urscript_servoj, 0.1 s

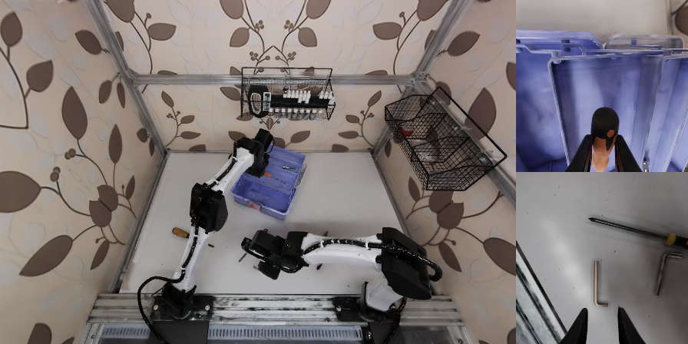R joints 70 95 60 -36 3 5, 128 27 73, 15 29 -94, 90 -44 1, 27. L joints -29 140 140 -68 -5 -93, 501 47 138, 39 -10 -92, 83 -40 40, 21. Camera -127 45 885, 64 1 -77, 1 -100 -1
servoj([1.2191, 1.6619, 1.0433, -0.6245, 0.0486, 0.0847]) # right
rq_move(180) # right
servoj([-0.5130, 2.4498, 2.4499, -1.1792, -0.0949, -1.6291]) # left
rq_move(198) # left

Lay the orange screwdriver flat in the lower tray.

servoj([1.2204, 1.6706, 1.0433, -0.6241, 0.0446, 0.0861]) # right
rq_move(179) # right
servoj([-0.5177, 2.4851, 2.4443, -1.1531, -0.1117, -1.6486]) # left
rq_move(229) # left
